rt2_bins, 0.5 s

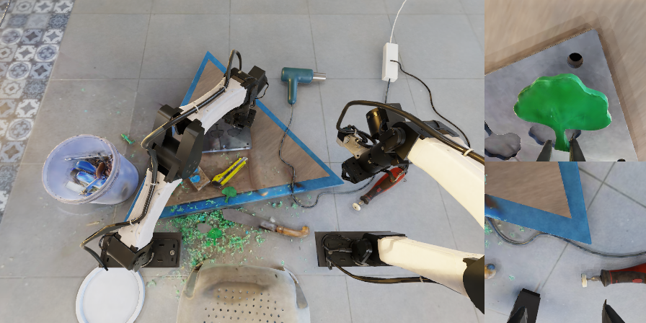R 220 -302 144, -1 0 -100, 44 -90 -1, 51. L 424 41 54, 6 7 -100, -32 -94 -9, 11. Camera 53 28 755, 31 -1 -95, -1 -100 0

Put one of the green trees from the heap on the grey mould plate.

0 128 128 128 128 128 128 111 128 128 127 128 127 128 176
